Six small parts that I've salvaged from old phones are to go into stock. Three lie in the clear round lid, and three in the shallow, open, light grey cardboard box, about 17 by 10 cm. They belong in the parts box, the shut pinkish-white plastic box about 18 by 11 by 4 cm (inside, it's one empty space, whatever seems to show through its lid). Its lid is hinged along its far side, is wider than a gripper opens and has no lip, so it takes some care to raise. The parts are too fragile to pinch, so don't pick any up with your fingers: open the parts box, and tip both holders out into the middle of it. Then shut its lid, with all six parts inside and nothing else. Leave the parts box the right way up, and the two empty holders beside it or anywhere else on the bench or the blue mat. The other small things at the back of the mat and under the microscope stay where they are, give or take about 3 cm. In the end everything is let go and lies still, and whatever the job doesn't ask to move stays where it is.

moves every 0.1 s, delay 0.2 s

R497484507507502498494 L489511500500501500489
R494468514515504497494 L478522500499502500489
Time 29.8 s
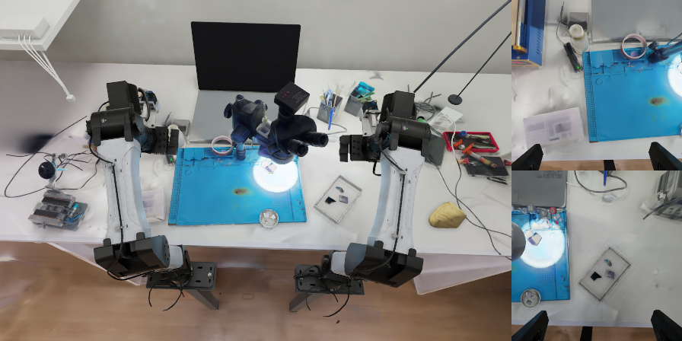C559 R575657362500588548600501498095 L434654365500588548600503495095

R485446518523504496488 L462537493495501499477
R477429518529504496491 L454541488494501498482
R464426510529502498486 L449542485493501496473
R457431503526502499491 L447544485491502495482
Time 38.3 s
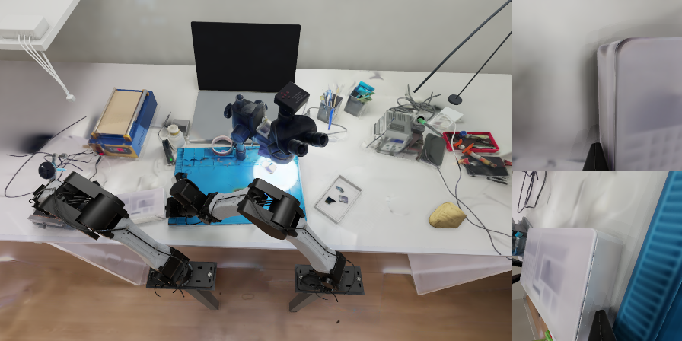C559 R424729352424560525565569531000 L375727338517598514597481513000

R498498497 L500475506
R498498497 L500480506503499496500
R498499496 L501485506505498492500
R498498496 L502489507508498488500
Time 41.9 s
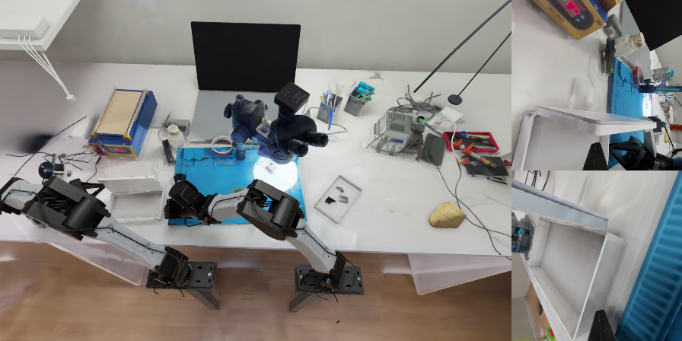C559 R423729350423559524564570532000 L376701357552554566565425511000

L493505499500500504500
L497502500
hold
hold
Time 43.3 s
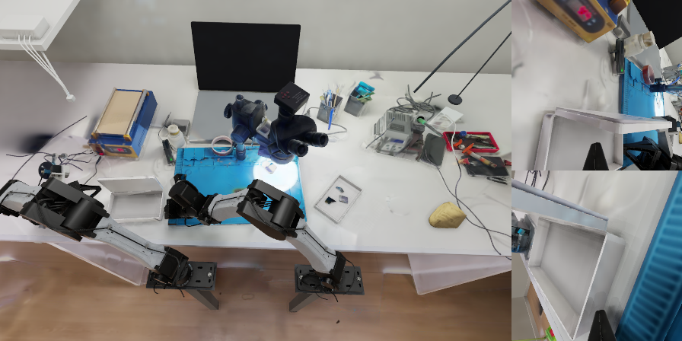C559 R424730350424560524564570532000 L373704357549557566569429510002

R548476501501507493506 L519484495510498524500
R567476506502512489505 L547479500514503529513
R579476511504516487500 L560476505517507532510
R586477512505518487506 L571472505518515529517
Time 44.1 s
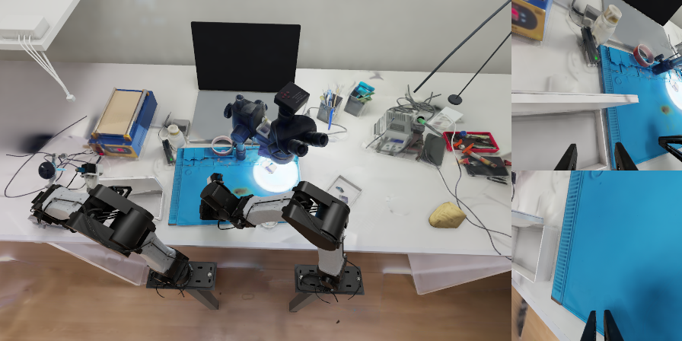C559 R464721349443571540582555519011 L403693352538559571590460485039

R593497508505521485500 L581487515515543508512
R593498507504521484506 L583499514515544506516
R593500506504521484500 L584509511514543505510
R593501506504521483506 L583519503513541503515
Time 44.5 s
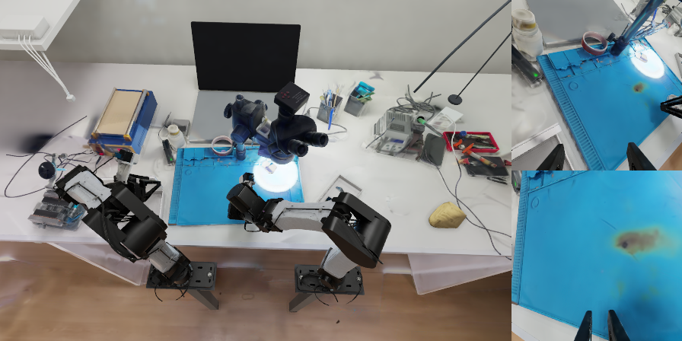C559 R492720350462576553590542505018 L427690358562556554576472441061

R594502504504520483500 L580525500513540502510
R594501503505520482507 L577528497513538501515
R594500502505520481505 L576529495513537501510
R593499501504520481507 L576529492514536500514
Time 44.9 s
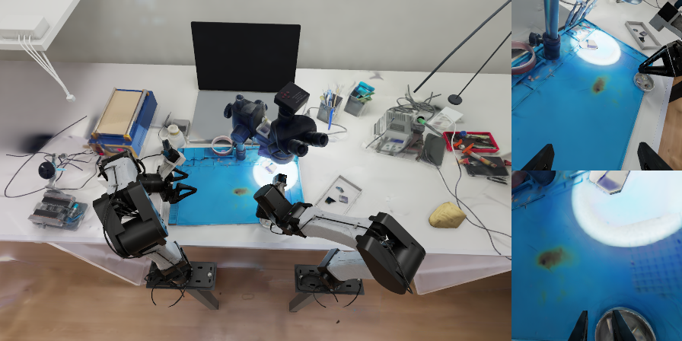C559 R520719351484577562594531485026 L455697357580555523540479411079

R592499500504521480500 L576528490515536500509
R591497497503522480500 L576528488515535499505
R590496495503522480500 L576527486515534498500
R587493491502523481500 L571527484513531498500
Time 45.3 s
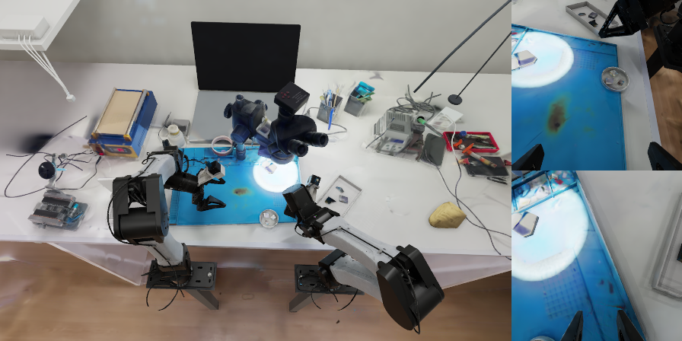C559 R549719352512574566591518463032 L481707353583556492497489401092

R583493488502523482500 L567526483512528498500
R566493486500519484500 L553520487510521498500
R552494486500515487500 L542514493510516497500
R529493493501508491500 L524506501508508497500
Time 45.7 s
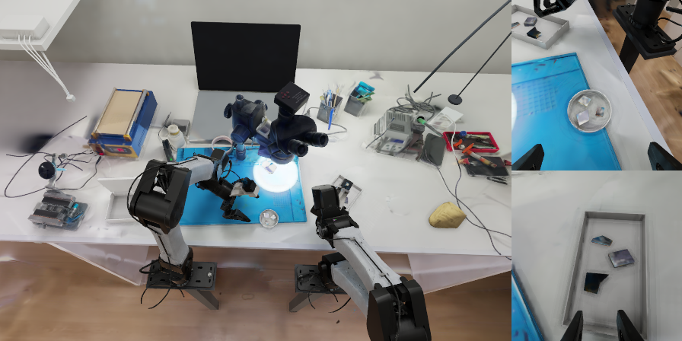C559 R576718347541569560579506439032 L503716343575557467462496408092

R515493498502503495500 L512502506506503498500
R506493501502501496500 L505500506504500499500
R504494501502501497500 L503499506503499499500
R503495501 L503499505
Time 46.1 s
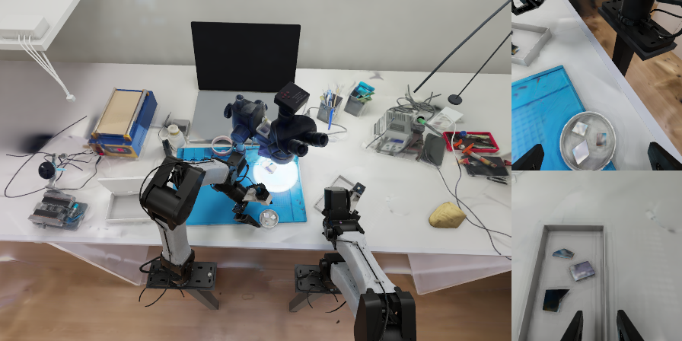C559 R582717345548567557576500435032 L509718342574557464455501411092

R504495501 L502499504
R503495501 L502499503
R502497500 L501499502
R501498500
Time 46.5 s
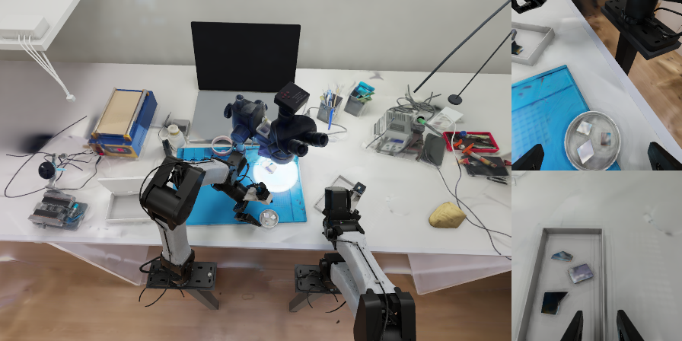C559 R582716346549566557576500435032 L509718343574557465456503410092

hold
hold
hold
R502508504501499501500 L508505498501500499500
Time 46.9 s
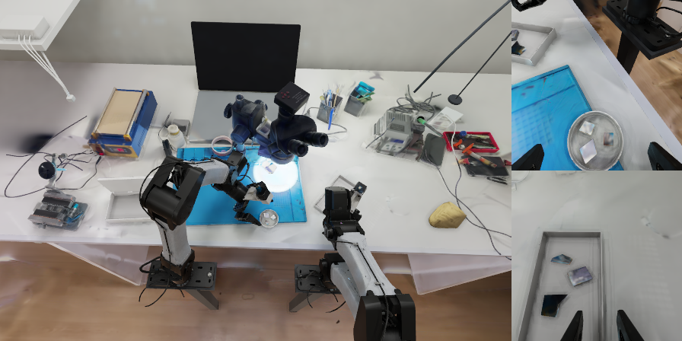C559 R583716346550565557575500434032 L509718344575557466456503410092

R505516507502499502500 L517510497502500499500
R506522506502499502500 L518516495
R503523507502498503500 L513521493500501500500
R498518508503497503500 L505523496
R496513510504497503500 L501524497
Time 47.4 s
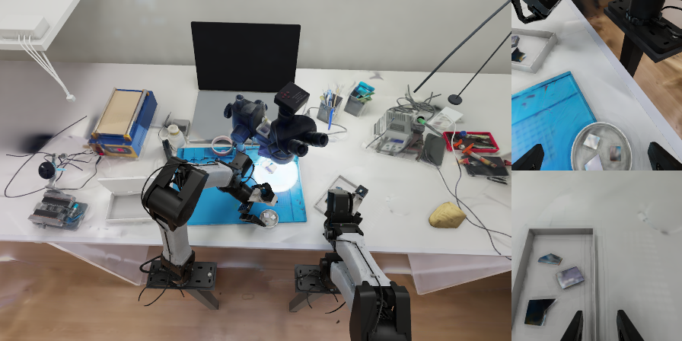C559 R586723344552566555574498432032 L514719343575557467455507411092

R495511508503497503500 L499521496498500501500
R495511506502498503500 L498519495497500502500
R496507504502498502500 L498515494497500502500
R496504504502498502500 L498511494
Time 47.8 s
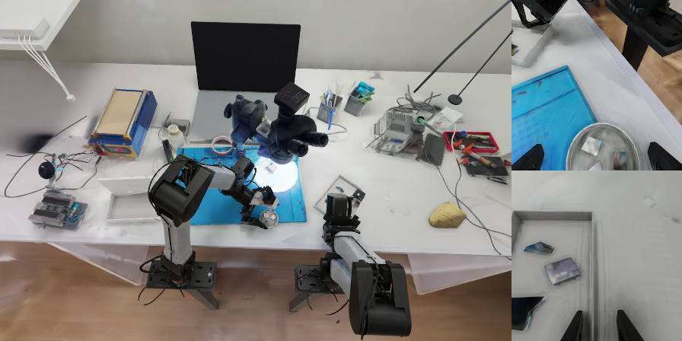C559 R586728345551567555574498433032 L515724343575557467456506410092

R496500505502498502500 L498509494
R496500504502498502500 L498508493
R496501503501498502500 L497508493
R496501502 L497509493
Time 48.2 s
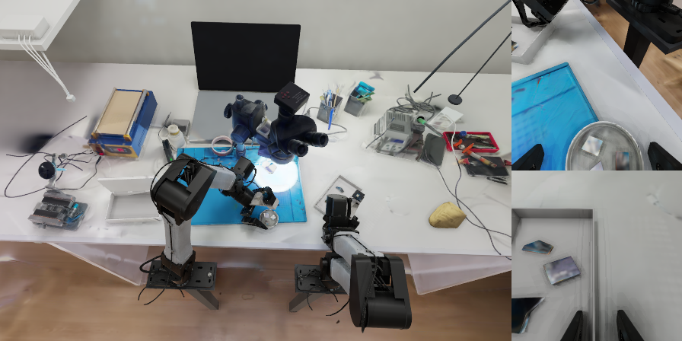C559 R586729345551566555574499433032 L515725343575557467456506410092

R497502502 L497507494
R497502501 L498505496
R498502500 L500501498
hold
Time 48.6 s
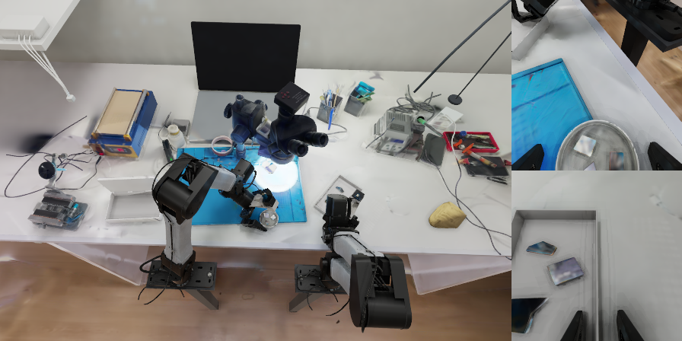C559 R585729346549566557575500434032 L514727342574558466456503410092

hold
hold
hold
hold
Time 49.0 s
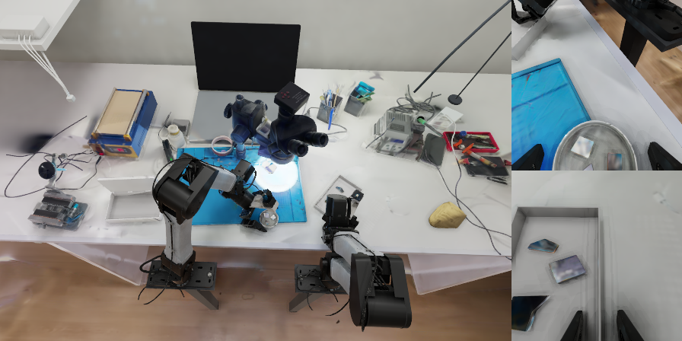C559 R585729346549566557576501434032 L514727342574557465456503410092

R501499500500500500468 L500500500500500499463
R501499500500500500468 L500500500500500500463
R500499500500500500486 L500500500500500500479
L500500501500500500492
L500500501500500500492
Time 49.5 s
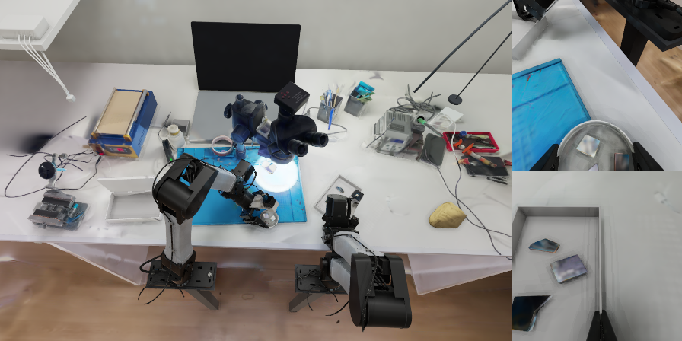C559 R585729346548566557576501435002 L514727342574557466456504410064

L500500500500500500492
R501503496497501500499 L499500499
R501507491494501500499 L498500498499500501490
R500499492495501501499 L498493498
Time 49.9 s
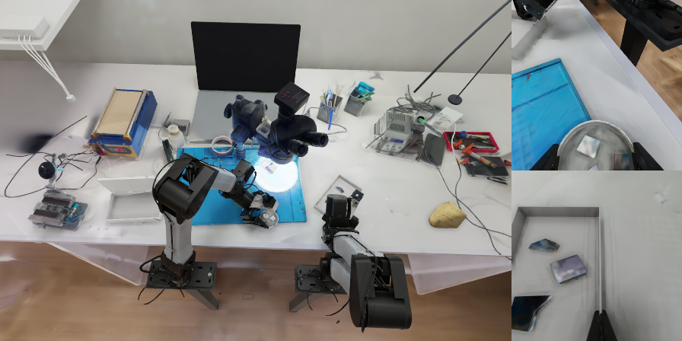C559 R585729346548567557576500435002 L514727342574557466456504410064

R500491492495502501499 L498485498
R492485494495501504499 L491479500500498499490
R483480499495499506499 L485473502502497498490
R462480502494494510499 L463478501502490498490
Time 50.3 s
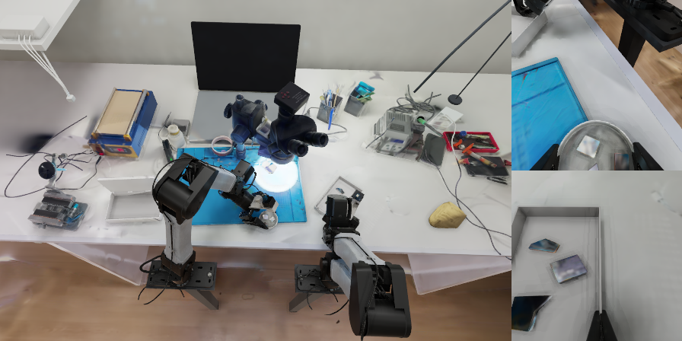C559 R584727344548568555575499434002 L513727340573558464456500410064

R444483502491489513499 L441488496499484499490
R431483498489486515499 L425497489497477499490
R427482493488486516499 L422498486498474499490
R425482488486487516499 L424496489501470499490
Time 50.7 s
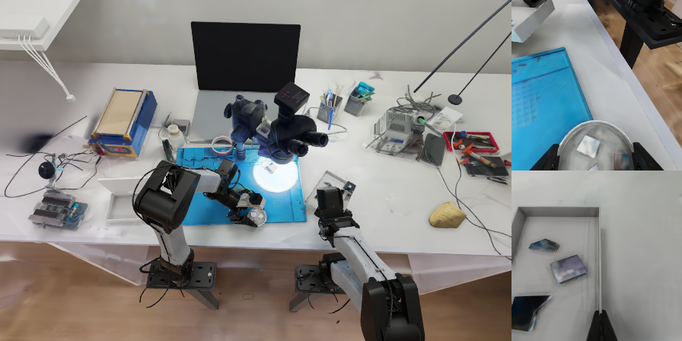C559 R568720348532574559585505447002 L497723341578558477473499404064

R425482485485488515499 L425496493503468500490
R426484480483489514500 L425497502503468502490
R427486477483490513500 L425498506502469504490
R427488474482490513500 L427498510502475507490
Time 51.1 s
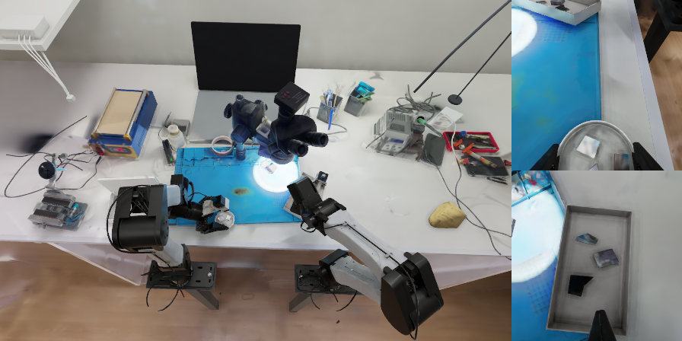C559 R542712348508584554592514464000 L469723340580558512515499401064

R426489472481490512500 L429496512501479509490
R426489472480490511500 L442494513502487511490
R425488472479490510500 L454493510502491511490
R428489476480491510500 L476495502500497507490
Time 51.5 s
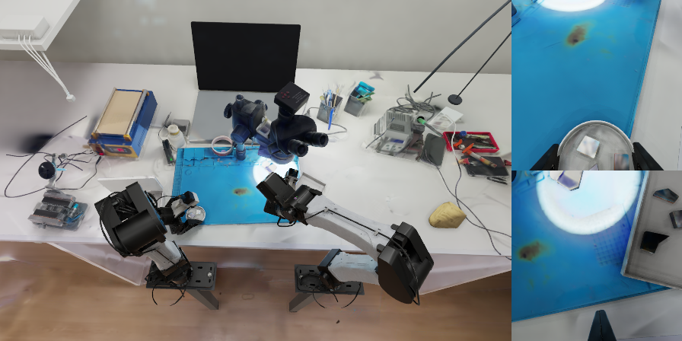C559 R516708343489591541595522476000 L445723346567564538545505411064

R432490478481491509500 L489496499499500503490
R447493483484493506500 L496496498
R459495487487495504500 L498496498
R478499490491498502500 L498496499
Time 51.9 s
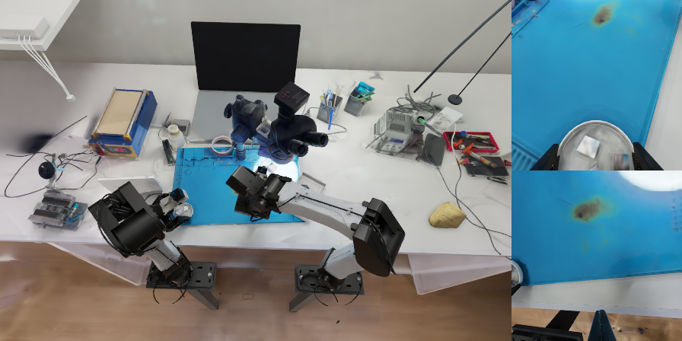C559 R493704339475594524594529483000 L440723347563567539546508412064

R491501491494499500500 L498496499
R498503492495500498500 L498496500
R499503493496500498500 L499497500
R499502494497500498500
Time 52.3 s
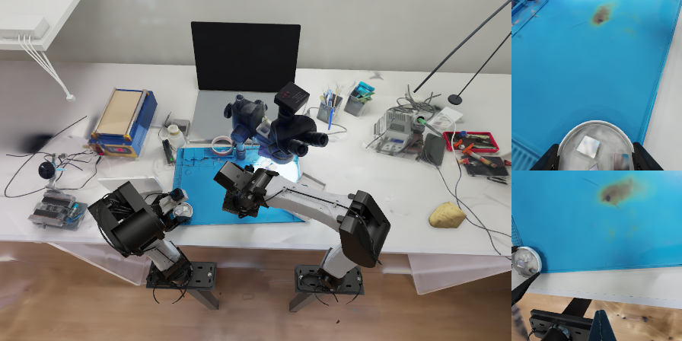C559 R488703338472594519593532483000 L439722346563567539546508412064

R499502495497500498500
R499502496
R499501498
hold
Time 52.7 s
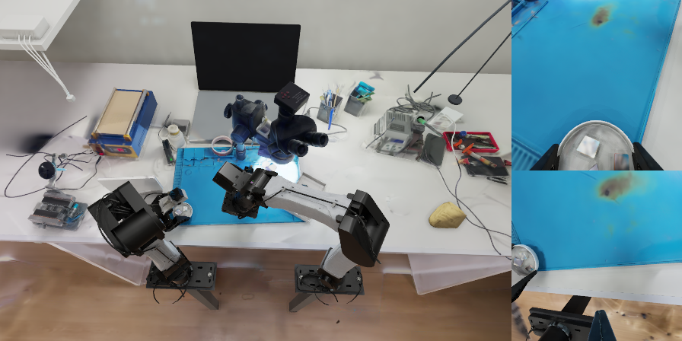C559 R487704337473595517594530482000 L439722346564567538546507411064

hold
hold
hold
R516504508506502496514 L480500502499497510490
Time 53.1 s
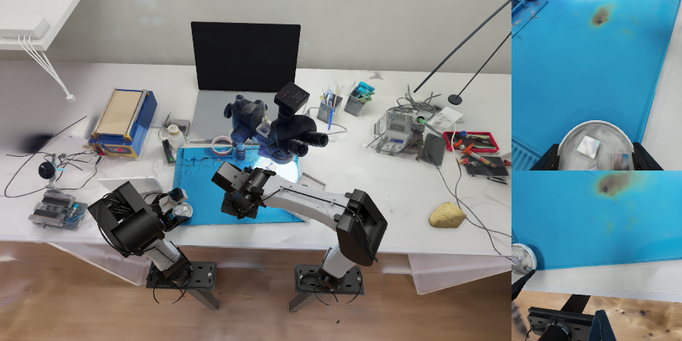C559 R487704336474595516594529482000 L439722346564567538546507411064

R532507516511505492507 L461500504498494520490
R553512522517509487509 L443493509500493532490
R567512526521511485500 L434487512501493539490
R574509532524512485511 L433483514501493542490
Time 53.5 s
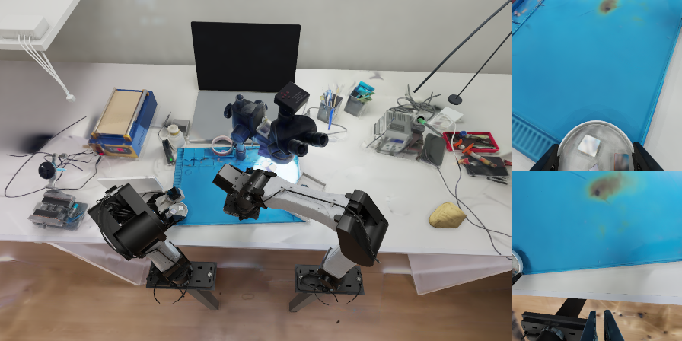C559 R493707337480596520595524480007 L431720347551576541548514413064

R576508535526512485508 L434482514501493544490
R577507535528512485511 L440484513502493544490
R577507533529511484507 L445484513504494544490
R577505531529512484511 L454489511504494543490
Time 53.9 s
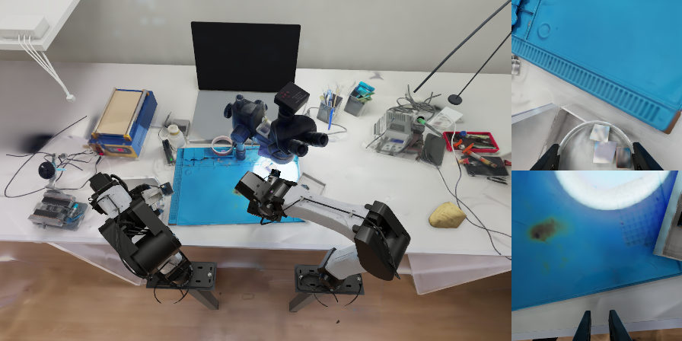C559 R517711343498592539595514472021 L413714351514588545541536416064

R576503530530513484508 L461496506504494541490
R574503526528514483506 L470504502502494537490
R572502521526515483500 L473504502501494535490
R560500515521513485500 L476501504501495533490
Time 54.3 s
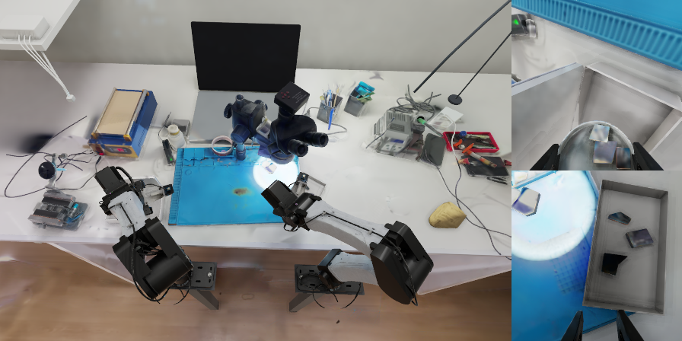C559 R541716348518580557592507461033 L405712352480586547525550417064

R550499510517511488500 L478497505500495531490
R530495509513507491500 L478493505500495530490
R517493507510504494500 L479490505500495529490
R509493506507502496500 L481488504500494528490
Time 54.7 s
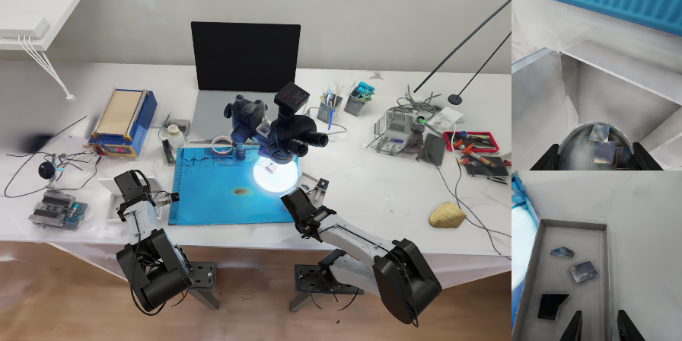C559 R557719349534569564587502451034 L403715351458580543511551415064

R508495504506502497500 L484487503500494528490
R508496502505502497500 L486484503500494529490
R508497502504502497500 L488484501499494529490
R507497501503502497500 L490483500499493528490
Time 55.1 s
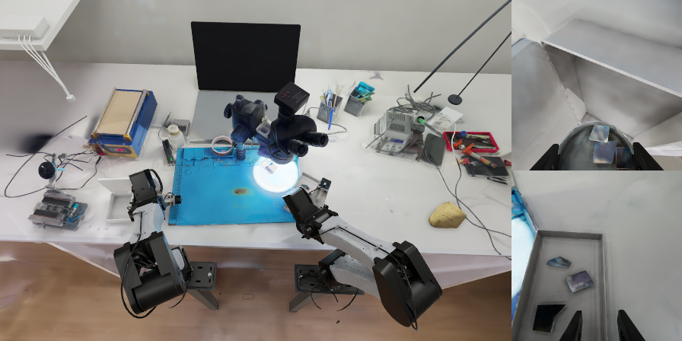C559 R557717351535566566587503451034 L402714352440570540499549413064

R505498501502501498500 L492482499500493528490
R503499500 L496483499501494525490
L499484499502496522490
L498486499503496515490
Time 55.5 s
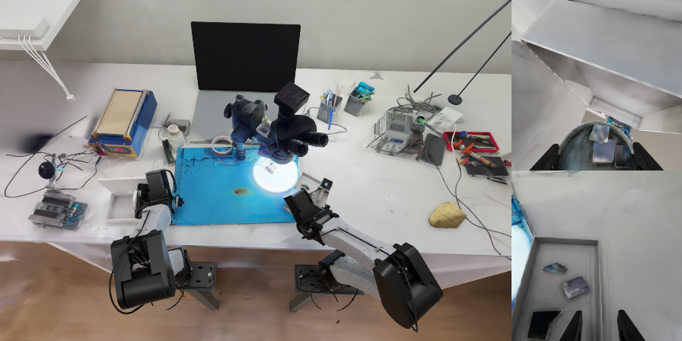C559 R559717351537563568587502450034 L402711352426556536488542410064

L496489499504496510490
L495492499505496507490
L496494500505497505490
L497495500504497504490
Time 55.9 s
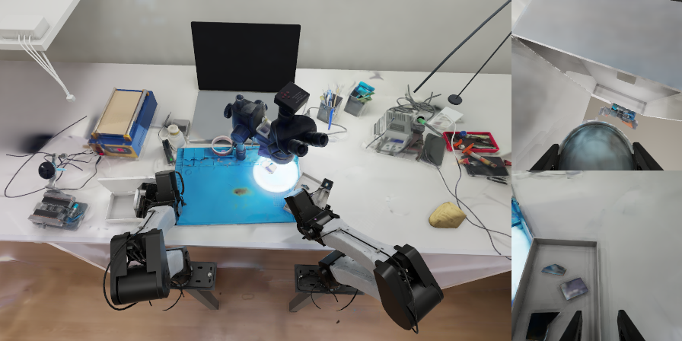C559 R559716351537563568587502450034 L403709352420549535485540410064

L498496500504498504490
L499497500503498503490
L499498501503499502490
L499497502503499501490
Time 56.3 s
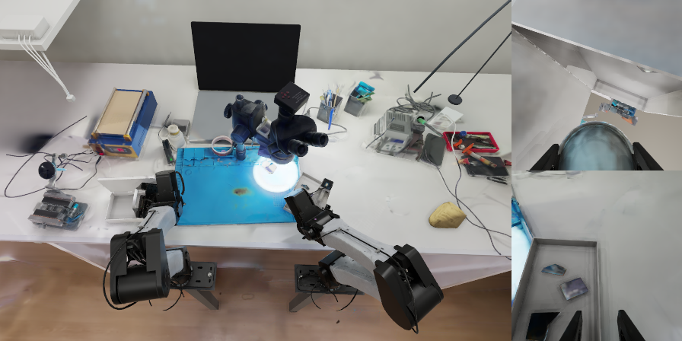C559 R559716351537563568587502450034 L402709352418546535485541410064

hold
hold
hold
hold
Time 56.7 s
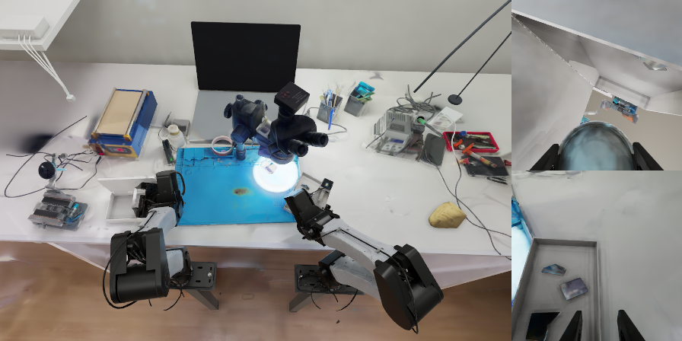C559 R559716351537563568587502450034 L402708352417544535485543411064

hold
hold
hold
hold
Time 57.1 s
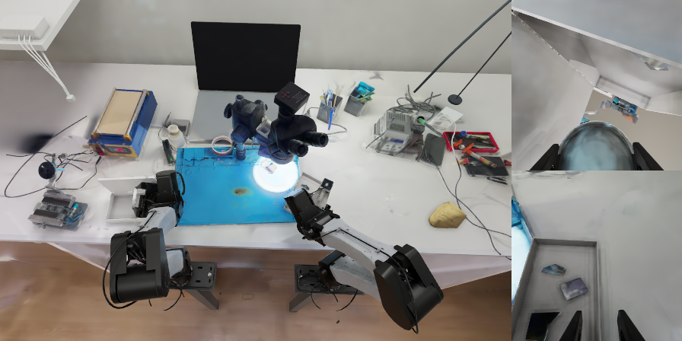C559 R559716351537563568587502450034 L402708352417544535486544411064

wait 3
R497509502502498508500 L511509495500501492490
R495517504504497515500 L521516491501501485490
R495520504504497515500 L539515492507504474490
R491515508505496513500 L551511495512505467490
R488510510505496509500 L563505508515505457490
